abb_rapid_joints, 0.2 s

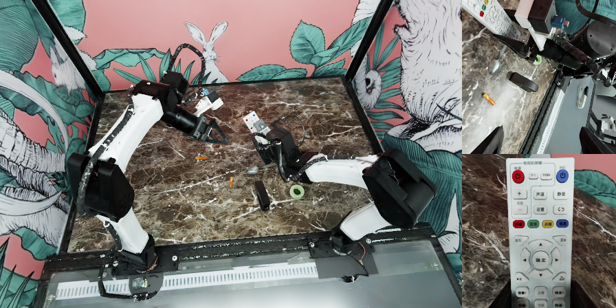R joints 37 85 37 14 20 -6, 349 -109 103, 82 19 -54, 39 -87 29, 48. L joints -22 99 95 -76 52 14, 268 52 244, -21 -77 -60, -56 -41 72, 72. Camera -155 38 853, 52 -3 -85, -8 -100 -2
T_ROB_R: MoveAbsJ [37.3,85.3,36.9,14.0,20.2,-6.2], vmax, fine, tool0;
T_ROB_R: g_MoveTo 48.4;
T_ROB_L: MoveAbsJ [-21.6,99.2,95.1,-75.8,52.0,14.4], vmax, fine, tool0;
T_ROB_L: g_MoveTo 72.1;

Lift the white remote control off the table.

T_ROB_R: MoveAbsJ [34.9,79.1,29.2,31.3,11.5,-19.0], vmax, fine, tool0;
T_ROB_R: g_MoveTo 5.5;
T_ROB_L: MoveAbsJ [-22.2,104.6,102.4,-80.2,55.2,1.4], vmax, fine, tool0;
T_ROB_L: g_MoveTo 72.4;
